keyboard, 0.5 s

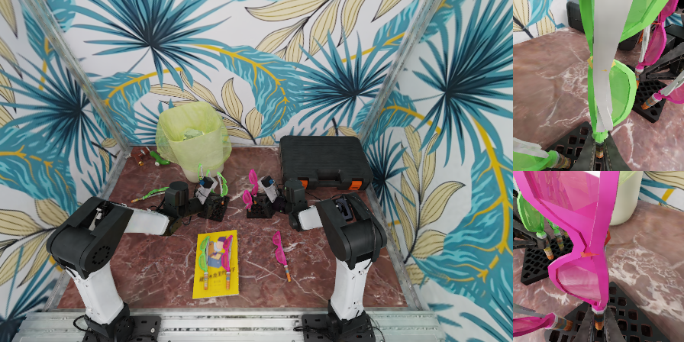R 13 739 447, -77 40 49, 58 13 81, 9. L -127 726 438, 74 39 54, 62 -10 -78, 10. Camera 793, 1 79 62, 100 -1 0

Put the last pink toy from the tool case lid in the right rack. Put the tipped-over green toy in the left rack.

R> x9 L> f1 s1 x10
